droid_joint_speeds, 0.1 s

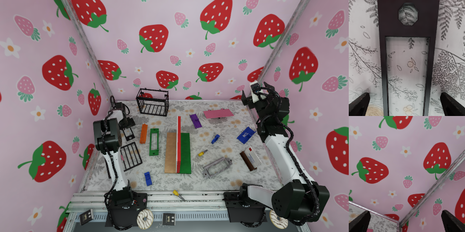R joints -7 69 60 14 -8 -34, 419 -334 423, 100 1 10, -5 -82 57, 92. L joints 11 127 93 -41 -5 -18, 463 410 14, 22 12 -97, 49 -87 0, 91. Camera -117 65 878, 62 -1 -78, -1 -100 0

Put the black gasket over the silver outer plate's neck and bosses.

[0.00, 0.00, 0.00, 0.00, 0.00, 0.00, 0.00, -0.02, -0.02, -0.03, -0.04, -0.10, -0.11, 0.04]
